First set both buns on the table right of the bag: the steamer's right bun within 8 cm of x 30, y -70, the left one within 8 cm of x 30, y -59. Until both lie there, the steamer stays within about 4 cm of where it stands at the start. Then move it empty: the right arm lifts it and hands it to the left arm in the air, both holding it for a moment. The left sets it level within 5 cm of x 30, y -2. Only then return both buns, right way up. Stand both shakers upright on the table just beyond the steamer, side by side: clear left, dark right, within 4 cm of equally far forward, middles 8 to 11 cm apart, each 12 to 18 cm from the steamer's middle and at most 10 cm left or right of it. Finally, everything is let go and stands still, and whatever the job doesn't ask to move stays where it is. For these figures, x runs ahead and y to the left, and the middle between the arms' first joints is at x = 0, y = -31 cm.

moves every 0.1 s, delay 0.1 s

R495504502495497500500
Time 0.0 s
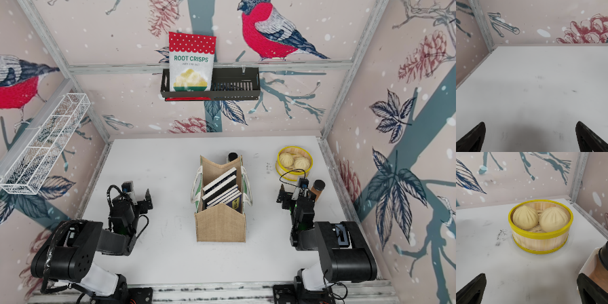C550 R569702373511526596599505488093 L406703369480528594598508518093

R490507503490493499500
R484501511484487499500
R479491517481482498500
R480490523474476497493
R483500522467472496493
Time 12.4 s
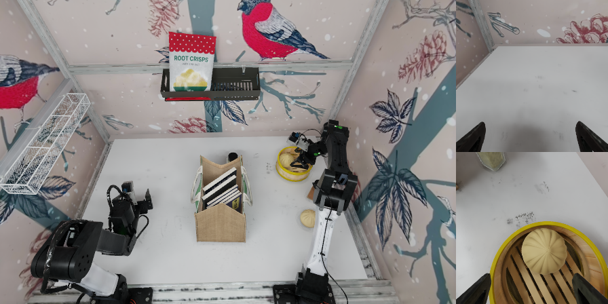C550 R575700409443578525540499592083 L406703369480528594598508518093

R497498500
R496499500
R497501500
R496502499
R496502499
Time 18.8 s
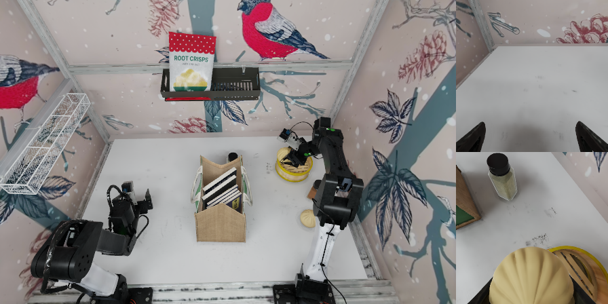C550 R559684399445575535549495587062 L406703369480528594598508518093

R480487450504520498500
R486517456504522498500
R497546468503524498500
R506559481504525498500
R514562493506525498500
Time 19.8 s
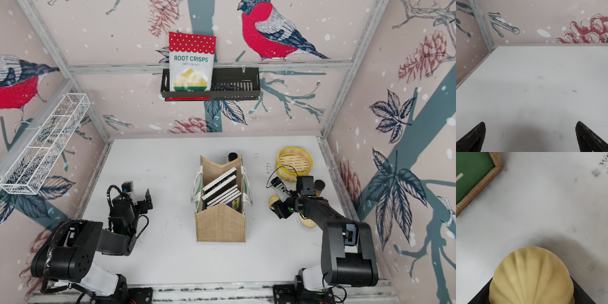C550 R552719361463582545579503561062 L406703369480528594598508518093

R507509512505504498500
R507502512506503498500
R506498509504502498521
R505495509504501498521
R505495508503501498513
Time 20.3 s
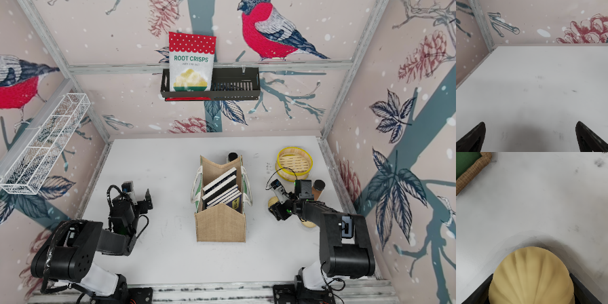C550 R552723363464580547580501559070 L406703369480528594598508518093

R505495508503501498500
R505495508503501498500
R505495508503501498500
R505495508503501498500
R505495508503501498500
R505495508503501498500
R504495507503501498500
R503497506503501498500
R503498504
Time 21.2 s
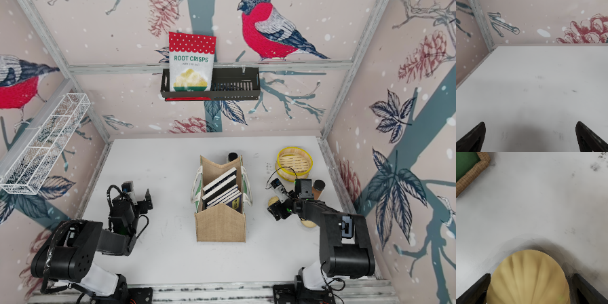C550 R553722364464580548581501559083 L406703369480528594598508518093

R503498504
R503498503
R502498503
R502498503
R502498503
R502498503
R501498503
R501498503
R501499502
hold
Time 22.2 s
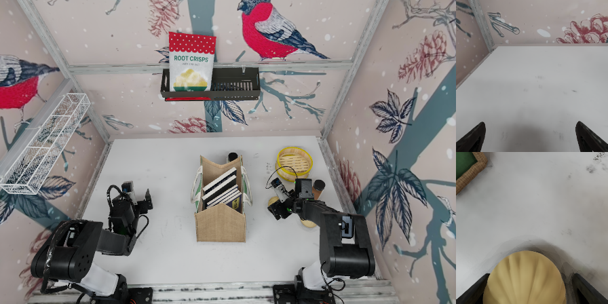C550 R553722365465580549581499559083 L406703369480528594598508518093

hold
R502492495499500500500
R503484489497500501500
R506461490497503502492
R510441494498506503492
R523438514499512503481
R534447527497517503485
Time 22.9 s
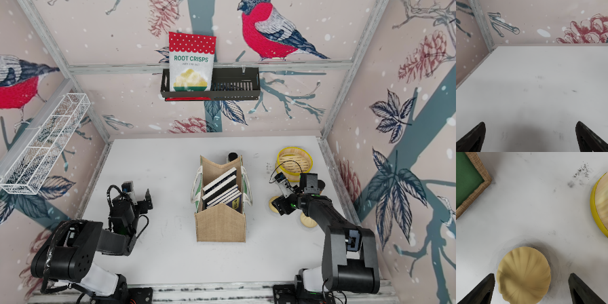C550 R555712365466579551582498557075 L406703369480528594598508518093

R546466538496519505483
R554480544496519505490
R561491550498520505489
R563493556501520504494
R562499560503520503493
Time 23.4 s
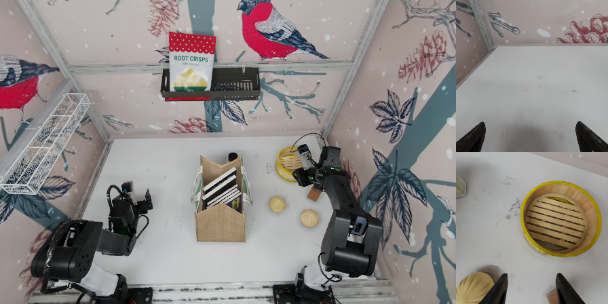C550 R577693387479575562594498535047 L406703369480528594598508518093

R562503562505521503495
R553515559505519503500
R544525554505518503500
R524527539503512502500
R509524528501507502500
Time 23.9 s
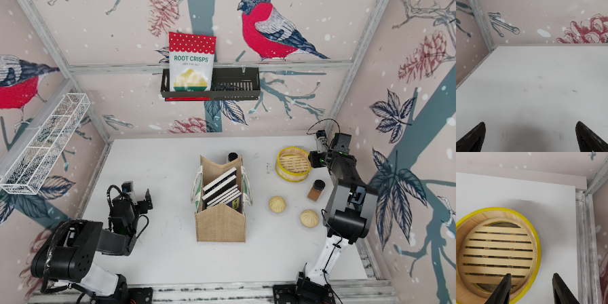C550 R597698410492573568599499513041 L406703369480528594598508518093

R503511516502503501500
R502501512503502501500
R498498506502500501500
R495500502500499501500
R495500501
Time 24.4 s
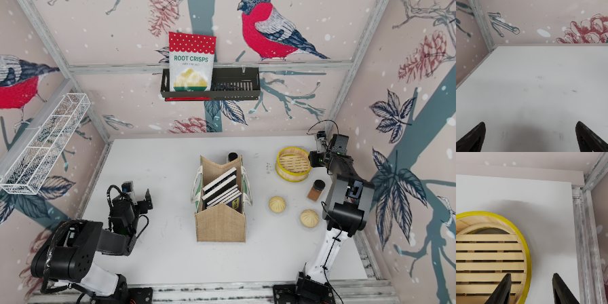C550 R599703413494572569600500509041 L406703369480528594598508518093

R495501501
R495501501
R495501501
R495501501
R495501501
R496501501
R497500501
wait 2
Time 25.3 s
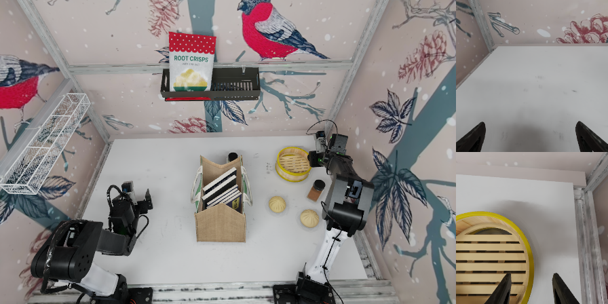C550 R598703414493572569599500510041 L406703369480528594598508518093

hold
R498505508501499501500
R498510515503499500500
R497520522503498500500
R497529525
R498527524
R499520520502499500500
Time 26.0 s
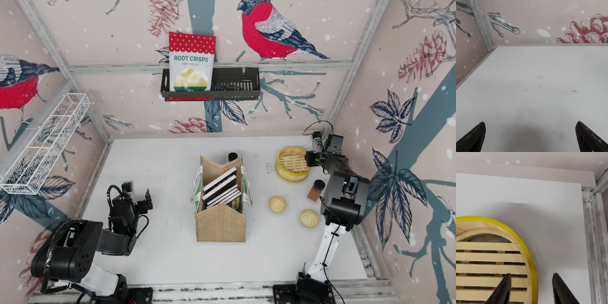C550 R597708418492572569599500512041 L406703369480528594598508518093

R501508514
R503500510503500499500
R503498506503500499460
R502500505502500500460
R502501504502500500483
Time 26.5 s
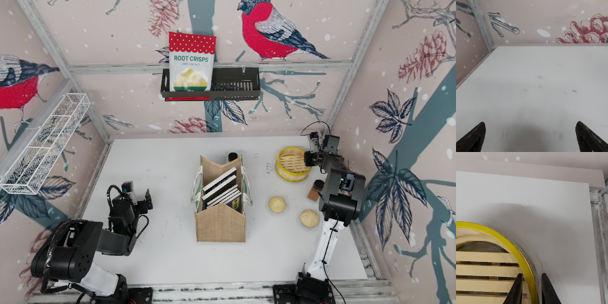C550 R596713422491572569599500513015 L406703369480528594598508518093

R502501503501501500489
R502501503501500500489
R502501503501500500489
R502501503
R502501503
R502502503
R502502503
R501489501
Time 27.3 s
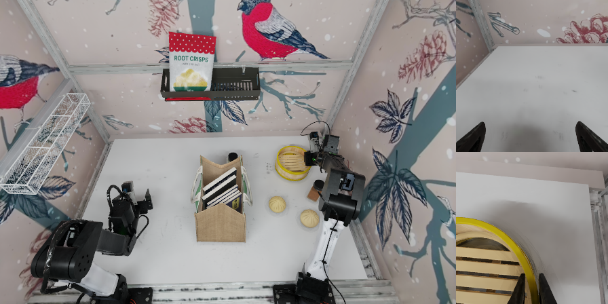C550 R596713423491572569599500513012 L406703369480528594598508518093

R500477499
R500458499502500500490
R500441498503500499490
R500437500505500499490
R500436501507500498490
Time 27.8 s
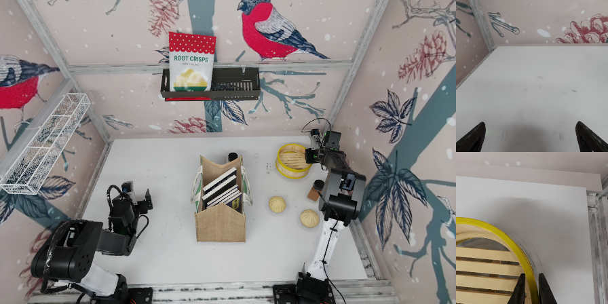C550 R597708423490573568599501513012 L406703369480528594598508518093

R500450500507500498490
R499466498505500499490
R499486495501500499490
R500498494499501500490
R501496495
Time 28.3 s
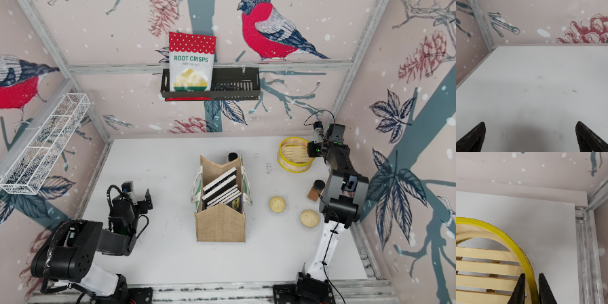C550 R597699424491571570599500513012 L406703369480528594598508518093

R501495496
R501495496
R501495496
R500495496
R500495497
R501493498
R501491499
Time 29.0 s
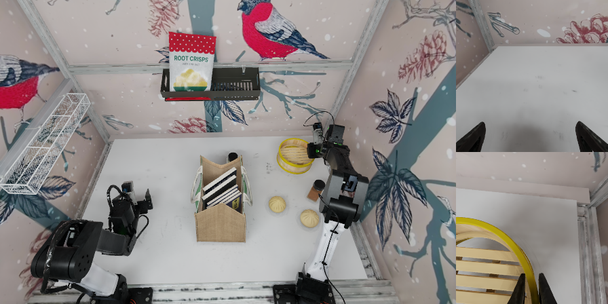C550 R597700423491572569599500513012 L406703369480528594598508518093

R501491499
R501491499
R501491499
R501491499
R501491499
R497486495500500500490 L502500499497500500500
R494481491499501500490 L503501497493500500500
R486463484 L509489496491500499495
R478447480499501501490 L514477496490501499495
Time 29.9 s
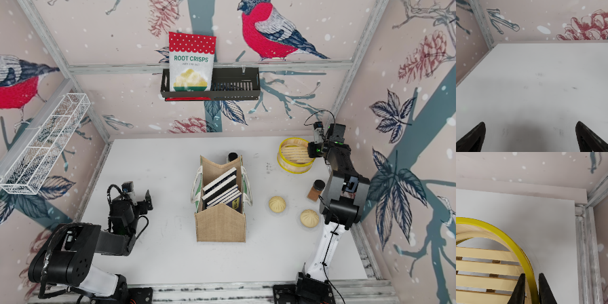C550 R597698422491572569599500513012 L406704368480530593598508518093

R469435473 L522460496488503499491
R465428469498500502490 L524455493485504499493
R463427466498499502490 L528451489482505500489
R463430464 L530452485480505501493
R460438460496499501490 L532457482477506502489
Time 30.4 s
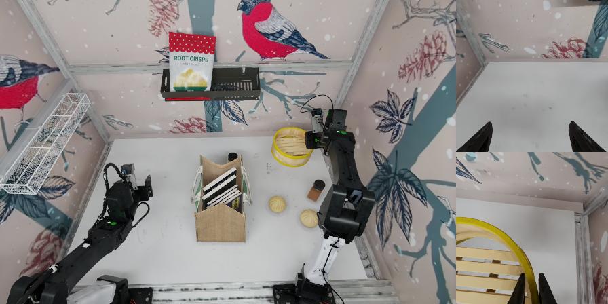C550 R584669412490571570599499514012 L418676370489532594599505510077

R458444458495499501490 L531460481476506503493
R454450456495498501490 L531458476477507503489
R452454455496498501490 L531457473478507503492
R448463453497497501490 L532458465478508504488
R446470453498497500490 L532459459478509505492
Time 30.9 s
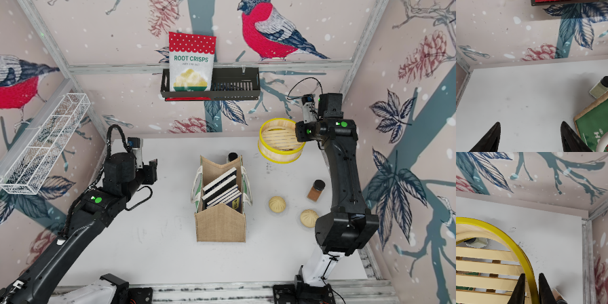C550 R567645398487570570598499519012 L433650367501545589600505497061

R443485455498496500490 L532463452478510506489
R441497459499496500490 L532467448477510507492
R441510460498497500490 L536478452477511506491
R440516462498498500490 L539486458478512506494
R439513467499499500490 L540510475479510506500
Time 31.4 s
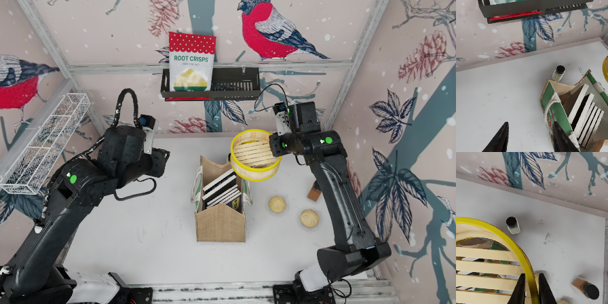C550 R537638374477571567594499533012 L456622353520559578597502474043

R438507470501500501490 L543527489480509505500
R439503480501503501490 L525535499485505505500
R440503487500505500490 L511527504492503503500
R453500499500506500490 L499513501497501501500
R464499508500507499490 L498500499
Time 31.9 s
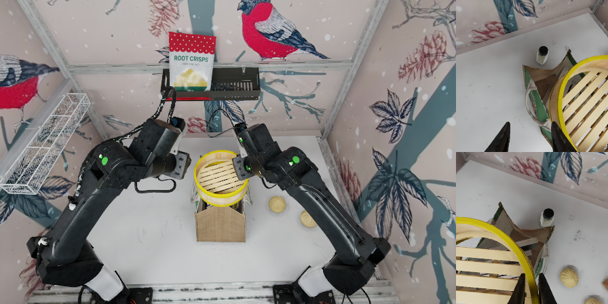C550 R509639358470572563590500543012 L469630352523574564594501465041

R484501511500507499490 L497492500502500498500
R495501510500506499490 L497492500
R499503507500504498490 L497494500
R497503505500501498490 L497494500
R496502506 L497495500
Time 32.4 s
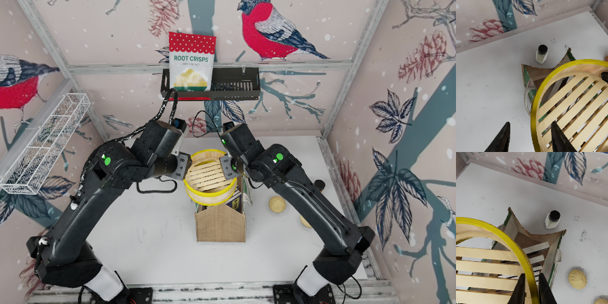C550 R504639358472572564592500540012 L470630352523573564594501465041

R495502506 L497495500
R495502506 L497495500
R495502506 L497495500
R495502506 L497495500
R495502506 L497495500
R495502506 L497495500
R495502506 L497495500
R495502506 L497495500
R496502507 L497495500
R497502506 L497495500
R498501504 L497495500
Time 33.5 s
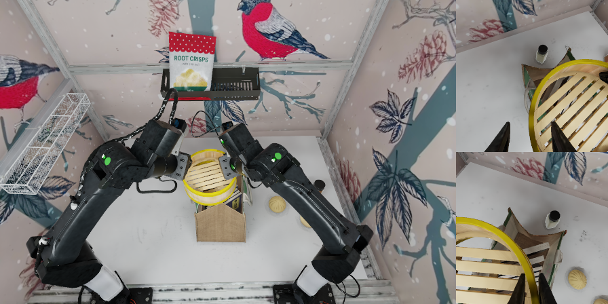C550 R503639358473572564592500539012 L470630352523573564594501465041

R499499503 L498495500
R499499503 L498495499
R499500502 L498495499
R499501502 L498495499
R499501502 L498495499
R499501502 L498495499
R499501502 L498495499
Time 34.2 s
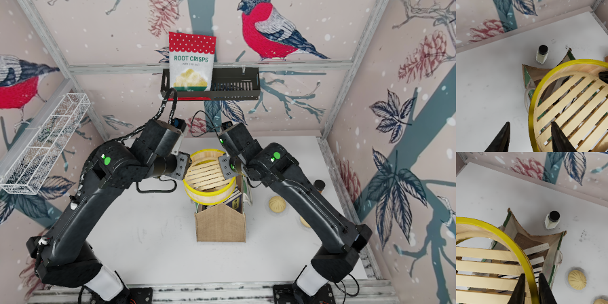C550 R503639359473572564592499539012 L469630352523573564594501465041

R499501502 L499496499
R499501502 L499497499
R498501502
R498501502
R499501502
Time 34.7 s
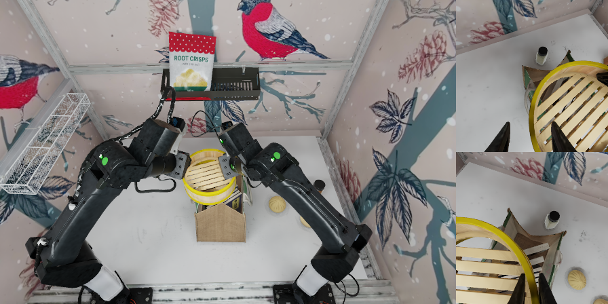C550 R503639359473572564592499539012 L469629352524573565594500465041

R499500502 L502503505502499499500
R500500501 L505505510503499497500
L507515517503497497500
L508523522503497498500
L509529522500497500500
L509528520499497501500
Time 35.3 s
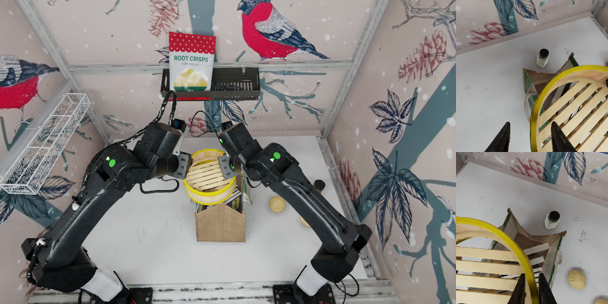C550 R503639359473572564592499539012 L470634355523571566594500467041

L507516514
L506512510
L507511506499500501460
L507511504498501502460
L504513504498500503482
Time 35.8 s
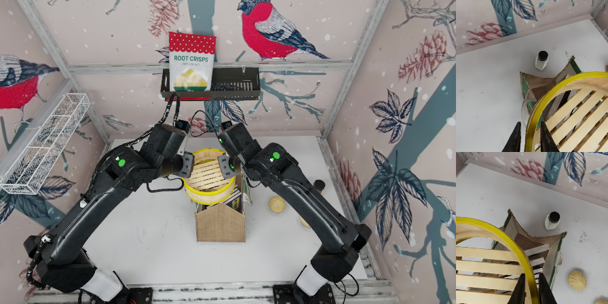C550 R503639359473572564592499539012 L472637358525570566594499465016

R502500499 L502512506498497502487
L502512506498496501487
L502512506498495501487
L502512507498495500490
L501512507498495500490
L502512506498495500490
L502512507498495500490
L501512507498495500490
L501512507498495500490
L501512507498495500490
L501512507498495500490
L501512507498495500490
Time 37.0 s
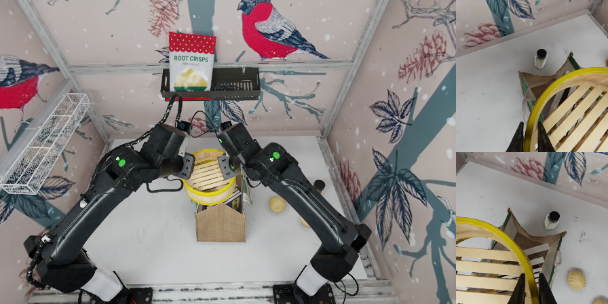C550 R503640359474572564592498540012 L472637358526571565593501462013

L501511507498495501490
R499498501 L499509506498494501490
R498498501 L498508506498494501490
R498498500 L498508506499494501490
R498498501 L498508506499494501490
R498498501 L498508506499494501490
R498498501 L498508506499494501490
R498498501 L498508506499494501490
R498498500 L498508506499494501490
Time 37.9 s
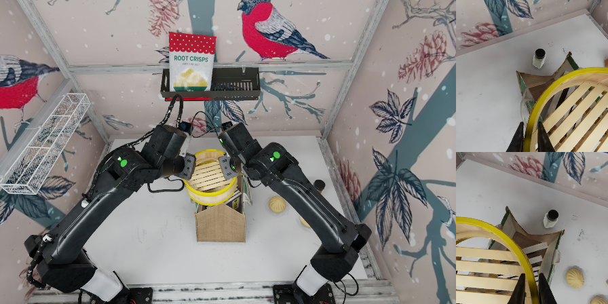C550 R504640359475573563592498539012 L473638358527571565592500462013

R497497500 L498507506499495501490
R497497501 L497506506499495501490
R496496501 L497506506499495502490
R496496501 L497505506499495502490
R496496500 L496505505499495502490
R495496500501500503490 L496505505499495502490
